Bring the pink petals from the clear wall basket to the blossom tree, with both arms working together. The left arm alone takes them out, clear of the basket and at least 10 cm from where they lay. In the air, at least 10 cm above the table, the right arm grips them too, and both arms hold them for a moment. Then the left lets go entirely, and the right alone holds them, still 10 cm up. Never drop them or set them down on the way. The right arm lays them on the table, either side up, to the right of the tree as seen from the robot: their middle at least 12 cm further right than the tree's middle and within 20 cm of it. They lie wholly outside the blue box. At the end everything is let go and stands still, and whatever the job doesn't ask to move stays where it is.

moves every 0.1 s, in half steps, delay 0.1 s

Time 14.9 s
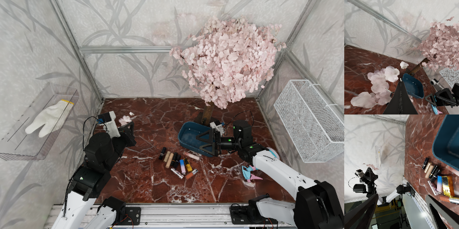C551 R526671345404525513525597498095 L461632350527519594585449486001

R463468476469480510500 L567486478532532502500
R461464476467480510500 L568488474532534502500
R459464475463480510500 L570488470536534500500
R461466478467482508500 L564490470532532500500
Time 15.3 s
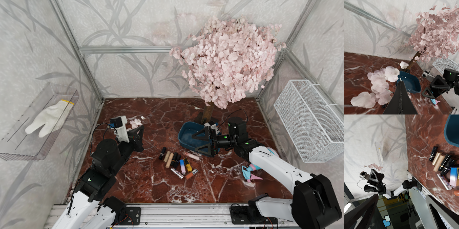C551 R520667342402521502521597485095 L472636347542512590583455468001

R457464479468482506500 L564494464534534500500
R453460483466480506500 L565490460536534498500
R455462485468482506500 L561492460534532498500
R451462487468482504500 L559494455534532498500
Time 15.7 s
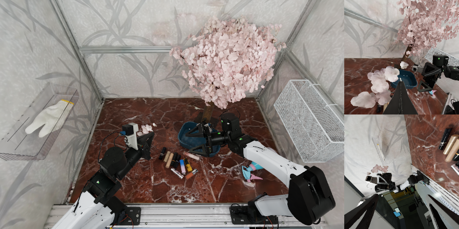C551 R512662340402518489520593469095 L483643342558506581577463448001

R453462487468484502500 L551490455534530496500
R450458491472484502500 L547490453532528494500
R463464490478486503500 L536484460528524494500
R468470492480490503500 L526478466527520492500
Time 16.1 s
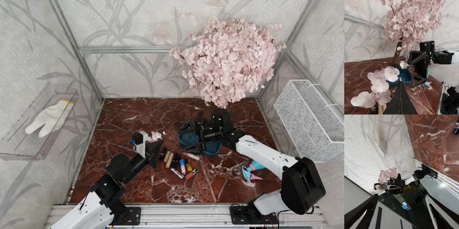C551 R506659339403515481522588459095 L490648337567502574571469437001

R472474492484492503500 L520476469525516491500
R472472496488492503500 L520482469521516491500
R474470496492492504500 L518482471518514493500
R478472499494492504500 L514480475516512493500
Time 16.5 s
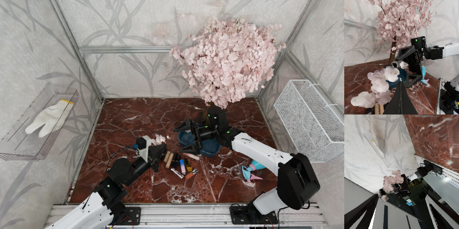C551 R502657339404514478524584451095 L493649334572497570567474430001

R480474497494494504500 L511480477516510493500
R480476497496494504500 L511484477514510493500
R480476495496494504500 L511486477514512493500
R484478497498494504500 L507484480512510493500
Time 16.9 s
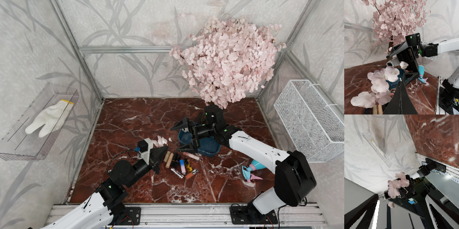C551 R499655339404513476524582448095 L495650332574495567564477427001

R490480497500494504500 L505480484510508493500
R494484498 L505478486511506491500
R494484496502496504500 L503478486508506493500
R496486496 L503480486508506493500
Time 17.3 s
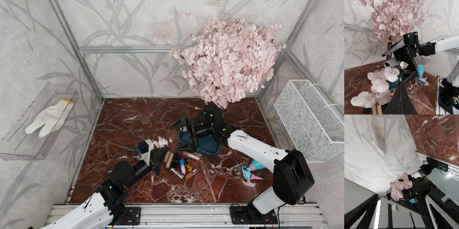C551 R498654339404512475524581446095 L496650331575494566563478426001

R496486496504496502500 L503482488508506493500
R496486494504496502500 L503482488506506492500
R496488494504496502500 L503482488506504492500
R496488494504496502500 L503484488506504492500
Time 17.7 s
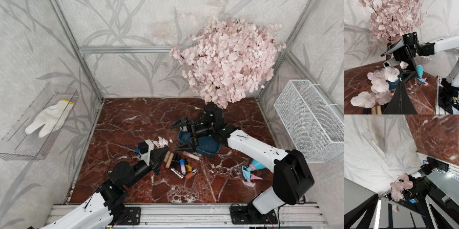C551 R498654339404512475524581446095 L496650331575493565563478425001

R496490494504496502500 L501484490506504492500
R496490494504496502500 L501484490506504494500
R496490494504496502500 L500484492506504494500
R496490494504496502500 L500484492506504492500
R496488494504496502500 L500484492506504492500
R496490494 L501484490506504492500
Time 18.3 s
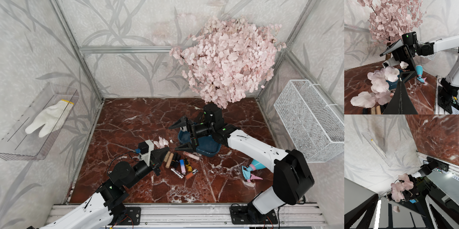C551 R497653339404512475524581447095 L496650331576493565562478425000

R498492496 L501484490506504494500
R500496496 L501484490506504494500
R500496498 L500484492506504494500
R500496498 L500484492506504494500
R500496498 L500484492506504494500
R500496498 L501484490506504494500
R500496498 L501484490506504494500
L500486492506504494500
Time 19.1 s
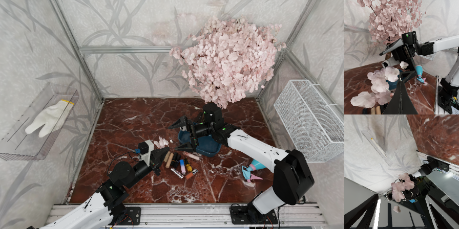C551 R497652339404512474524582447095 L496650330576493565562478425000

L500486492504502494500
L500486492504502494500
L500488494504502494500
L498488494504502494500
R480502493502496502500 L498488494504502494500
R461506486506492502500 L498488494504502494500
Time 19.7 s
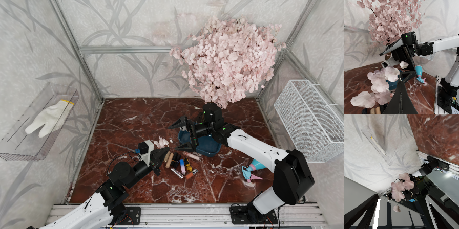C551 R497652338404511473524582448095 L496649330576492564562478424000

R449506481506490502500 L498488494504502494500
R451504485508494504500 L498490494504502494500
R460500494508498504500 L498490494504502494500
R468498500508502504500 L498490494504502494500
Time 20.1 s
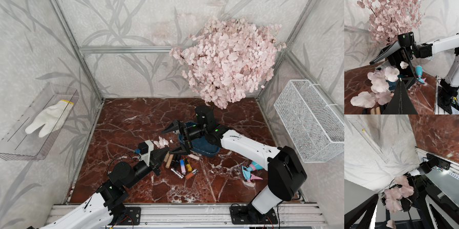C551 R490654334407511466528583451095 L496649330576492564562478424000

R476496505506504502500 L500488494504502494500
R480496505504506502500 L500486494504502494500
R482498505502506502500 L498488494504502494500
R480500505502506502500 L498488496504502496500
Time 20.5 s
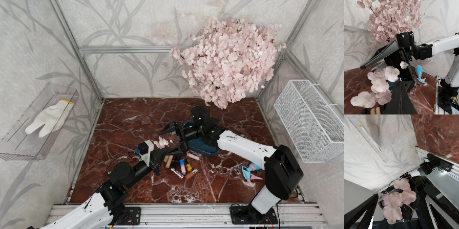C551 R487654333407511465528584453095 L496649330576492564562478424000

R478502505500506500500 L498488494504502494500
R478502505500506500500 L500488494504502494500
R484498507502506500500 L500488494504502494500
R490496507502506502500 L498488494504502496500
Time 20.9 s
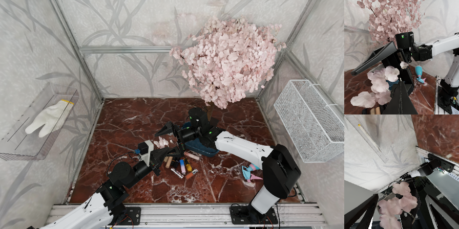C551 R484655332407511465528584453095 L496649330576492564562478424000

R493496510502506502500 L498490496
R495498510502506502500 L498490496
R496500508500506500500 L500490494
R496500508500506500500 L500490494
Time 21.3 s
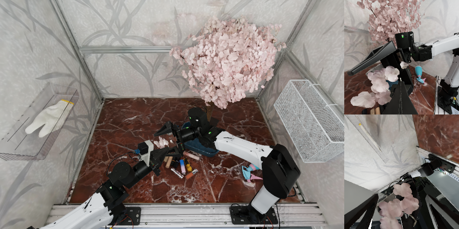C551 R484654332407511465527585454095 L496649330576491564561479424000

R496502508500506500500 L500490494
R496502508 L500490494
R496502508 L500490494
R496502508 L500490494
R496500508 L500490494
R496502508 L498490496
R496502506 L498490496
R498502504 L498490496
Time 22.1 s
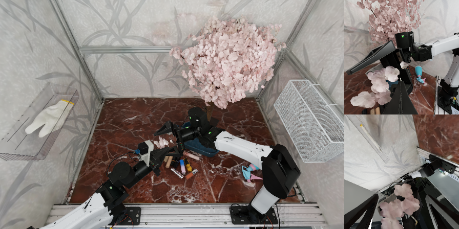C551 R483654332407511466526585454095 L496649330576491564561479424000

R498502504 L500490494
R498502504 L500492496
R498502504 L500492496
R498502504 L500492496
R498502504 L500492496
R498502504 L500492496
R498504502 L500490496
R500504500 L500492496
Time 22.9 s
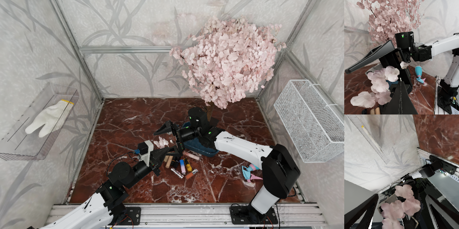C551 R483654333406511467526585454095 L496649330576491564561479424000

R500504500 L500492496
R500506500 L500492496
R500506500 L500492496
R500506500 L500492496
R500506500498500498495 L500492496
R500506500498500498495 L500492496
R500506500498500498494 L498492498
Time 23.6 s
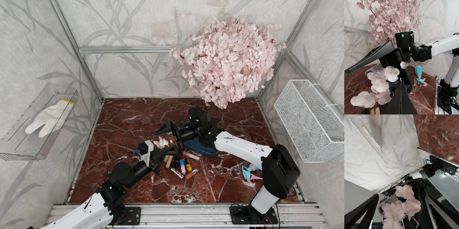C551 R483654333406510467526585454092 L496649330576491564561479424000

R500504500498500498494 L498492496
R502504500498500498494 L500492496
R502504500498500498494 L500492496
R502504500498500500494 L500492496
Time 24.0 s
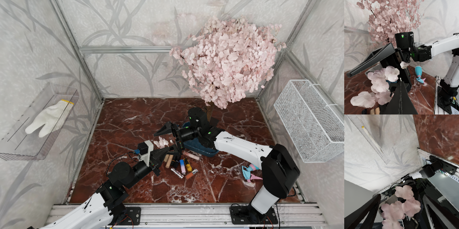C551 R483654333406511467526585454082 L496649330576491564561479424000

R500504500498500498494 L500492496
R502504498498500498494 L500492496
R502504498500500500494 L500492496
R502504500500500500494 L500492496
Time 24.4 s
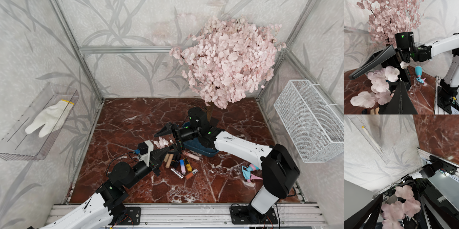C551 R483654333406510467526585453075 L496649330576491564561479424000

R502504498500500498494 L500492496
R502504498500500498494 L498492498
R502504498500500498494 L498492498
R502502500500500500494 L500492496
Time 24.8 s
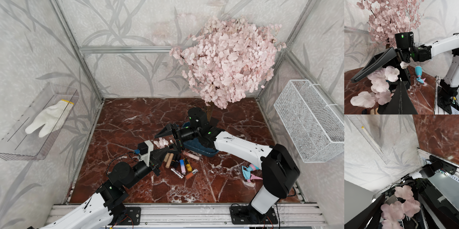C551 R483654333406511467526584453067 L496649330576491564561479424000

R502502500500500500494 L500492496
R500502500500500500494 L500492496
R502502500500500500495 L500492498
R502502500500500500507 L500492496
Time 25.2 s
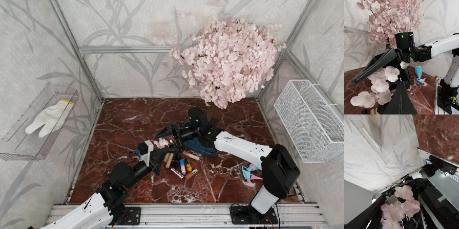C551 R483654333406511467526584453064 L496649330576491564561479424000

L500492496
L500492496
L500492496
L498492498
L498492498
L500492496
L500492496
L500492496
L500492496
L500492496
L500492496
L500492498
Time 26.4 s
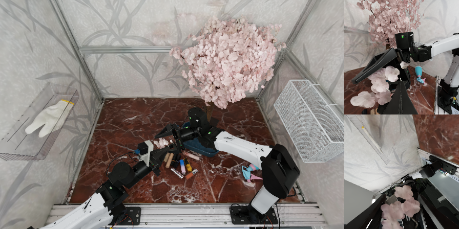C551 R483654333406511467526585453064 L496649330576491564561479424000

L500492496
L500492496
L500492496
L500492496
L498492498
L500492496
L500492496
L500492496
L498492498
L498492498
L500492496
L500492496
L500490496
L500490496502500496514
L500492496502502496514
L498492498502500496509
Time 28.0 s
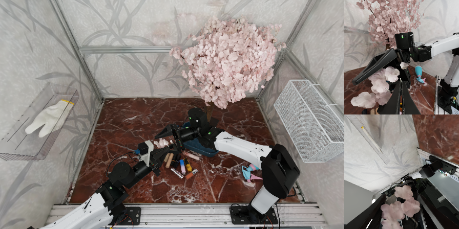C551 R483655333406511467526584453064 L496649330577491563561479423009

R498494500 L498490500
R498494500 L498492498
R498494500 L498490500
R498494500 L490492495
R498494500 L485492491
R514494505504504500500 L471498480
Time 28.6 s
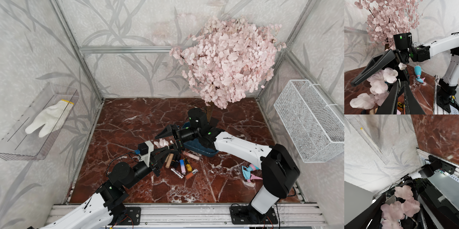C551 R483655333406511467527584452064 L496648329577491563560479423014

R527496510506508500500 L464510474
R553500517510516499500 L460518469496500502508
R575496527514524499500 L460526471494500504508
R567488526516524501500 L473536482490500507500
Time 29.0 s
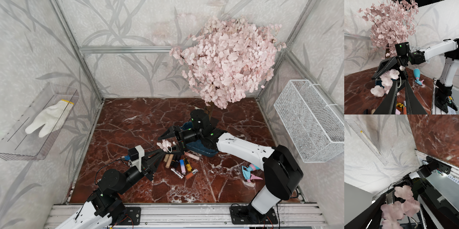C551 R488658334405513470527583452064 L490644324576483563560480422019

R567494526518524499500 L485540487489502509511
R569504526520526497500 L491536489490502507511
R578516529520528493500 L489530489492502506506
R563508526518524495500 L491522491492502504500
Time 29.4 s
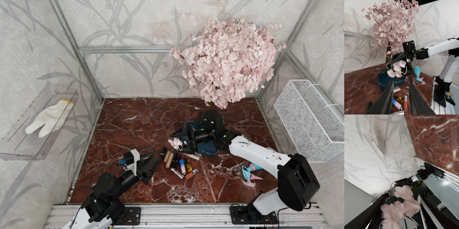C551 R499659337403516483522586455064 L486647321576486563560480423032

R561508526520524493500 L494518496494502504508
R565516526522524493500 L498516496494502504508
R578524529523528489500 L496512494
R584526535525530487500 L496506494
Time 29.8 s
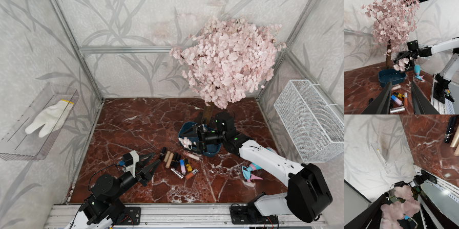C551 R510662341402520497520589459064 L485649321576488563561480423039

R582526535529530488500 L498504496
R574526531527526486500 L500504498
R574530533529526484500
R576528537531526482500
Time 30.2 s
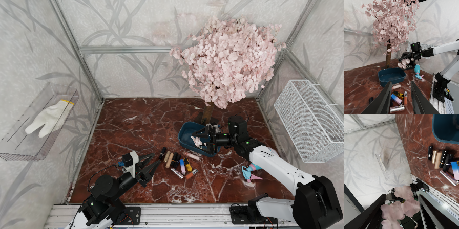C551 R523667346404526514520592467064 L485649320577489563561480423039

R570526534529524482500
R570524538529522480500
R572524540532520476500
R566522538527518478500
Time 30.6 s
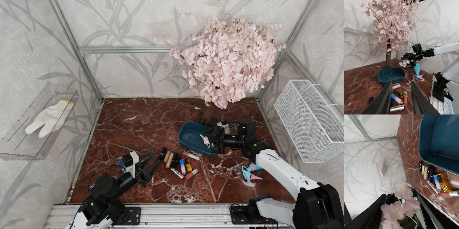C551 R534672352409531529524594476064 L485650320577489563560480423039

R566522540530518474500
R568522542530518472500
R562518540528516474500
R565520544528514472500
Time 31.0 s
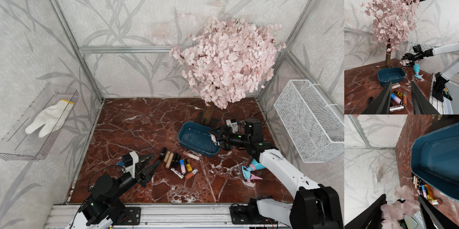C551 R545676359417537541533593485064 L485650320577489563560479423039

R567524550526512468500
R561524548522512469500
R561520556522510467500
R564510564526508464500
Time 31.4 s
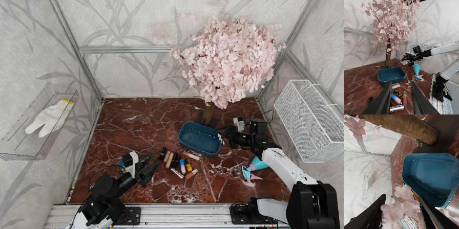C551 R555681365425543550545589491064 L485650320577489563560479423039

R560502566526508466500
R562506568526506464500
R564508568524504461500
R562508566522504463500
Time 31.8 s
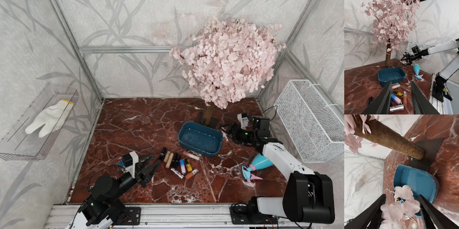C551 R564685373434549556559581498064 L485650320577489563560479423039

R562512570520502461500
R562516572521500459500
R558516570518500461500
R560522570517500459500
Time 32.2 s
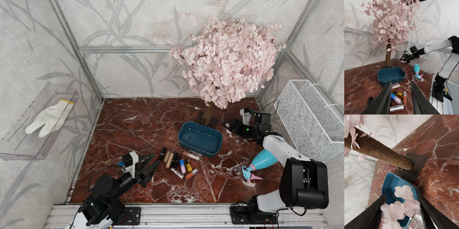C551 R573689383443555560572570504064 L485650320577489563560479423039

R560524572517498457500
R558522572514498461500
R558528572513496459500
R556534572513496457500
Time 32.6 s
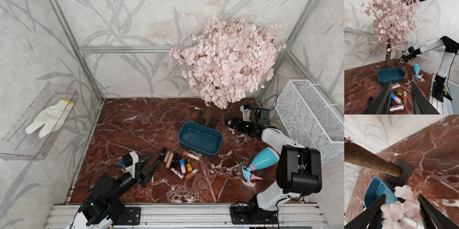C551 R580694392452562562583555509064 L485650320577489563560479423040

R550532567510496461500
R548540567509494458500
R550542571509492458500
R546540567508494460500
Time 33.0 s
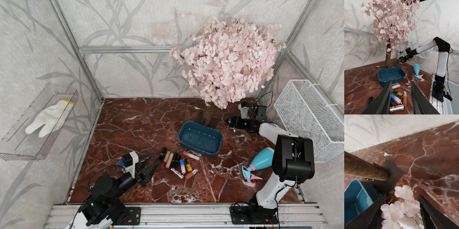C551 R587702401461568562591538515064 L485650320577489563560479423040

R542546561506492460500
R537544556504492462500
R533538556506492464500
R527530548506494470500
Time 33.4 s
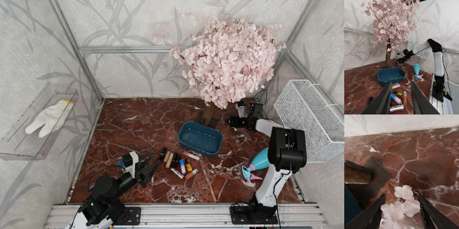C551 R592710408470574560595522520064 L485650320577489563560479423040

R522526539503494476500
R516520537503496480500
R512516535503496482500
R508516529503498486500
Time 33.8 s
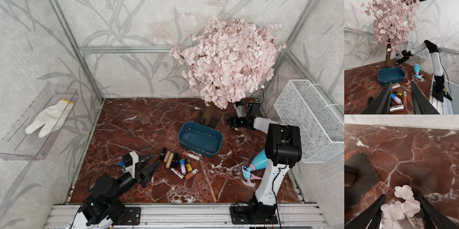C551 R595715412476577559596511524064 L485650320577489563560479423040

R506514526503498488500
R507510522503500490500
R507510524503500490500
R506510526503498490500
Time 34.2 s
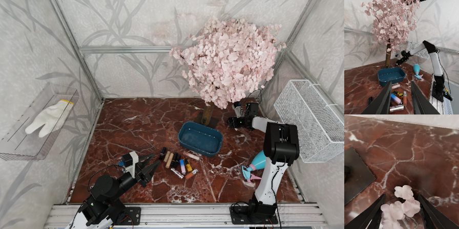C551 R596718413480579558596506526064 L485650320577489563560479423040

R506510526503498490500
R505508522502500494500
R503504518
R503500516
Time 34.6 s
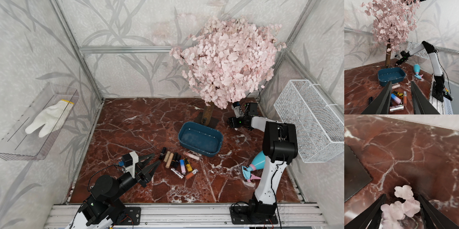C551 R597719415481579558596503527064 L485650320577489563560479423040

R501498516
R501498516
R501498516
R501498516
R501498516
R501500514
R501500510
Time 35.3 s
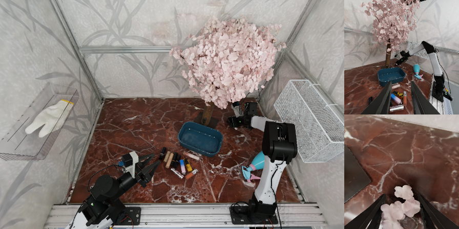C551 R597719416482579558596502528064 L485650320577489563560479423040

R502502504
R502500504
hold
R502498504
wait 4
R502500502502502500522
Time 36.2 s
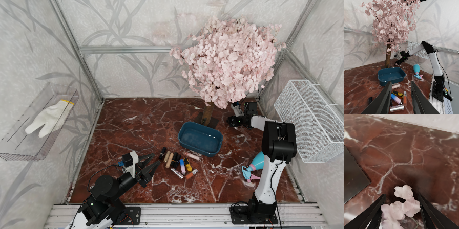C551 R597719417482579559596502527064 L485650320577489563560479423040

R502502502500502500522
R500502500500502500513
hold
hold
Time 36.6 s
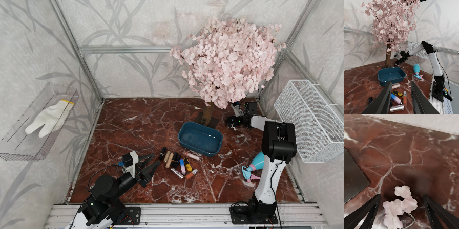C551 R597719417482579559596501527085 L485650320577489563560479423040

hold
R500468502506500500500
R500432506514498499500
R498410500516498499500
R498390494520498499500
R497394480516498499500
R494420464510498501500
